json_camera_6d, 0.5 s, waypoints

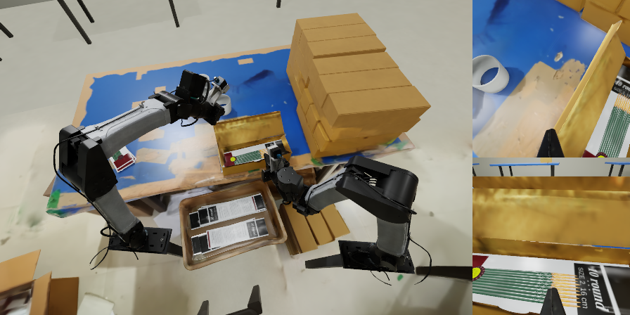R 116 -4 763, -34 -69 64, 93 -32 16, 0. L -53 -170 735, 54 -9 84, 71 59 -39, 0. Camera 739, -5 -51 -86
{"right": {"position": [0.116, -0.004, 0.763], "rotation": [-0.101, -0.653, -0.751, 0.934, -0.323, 0.155], "gripper": 0.000}, "left": {"position": [-0.053, -0.170, 0.735], "rotation": [0.455, -0.803, -0.384, 0.708, 0.588, -0.391], "gripper": 0.000}}

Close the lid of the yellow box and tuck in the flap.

{"right": {"position": [0.116, 0.002, 0.769], "rotation": [-0.130, -0.668, -0.733, 0.927, -0.345, 0.150], "gripper": 0.000}, "left": {"position": [-0.046, -0.154, 0.775], "rotation": [0.461, -0.802, -0.379, 0.704, 0.591, -0.394], "gripper": 0.000}}
